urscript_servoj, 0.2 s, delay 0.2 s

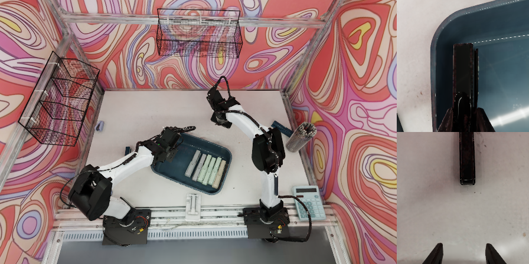R joints 28 120 103 -56 19 52, 442 -137 105, 39 -17 -91, -46 -89 -3, 42. L joints -39 83 52 -33 -18 -3, 291 141 94, 51 -2 -86, -44 -87 -24, 27. Camera -156 26 980, 52 -3 -85, -2 -100 3
servoj([0.4825, 2.0926, 1.7908, -0.9749, 0.3247, 0.9156]) # right
rq_move(142) # right
servoj([-0.6726, 1.4475, 0.9130, -0.5763, -0.3164, -0.0592]) # left
rq_move(184) # left

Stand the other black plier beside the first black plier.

servoj([0.3578, 2.2121, 1.9244, -0.8892, 0.2385, 0.7800]) # right
rq_move(141) # right
servoj([-0.6920, 1.4516, 0.8759, -0.5085, -0.3772, -0.1059]) # left
rq_move(233) # left
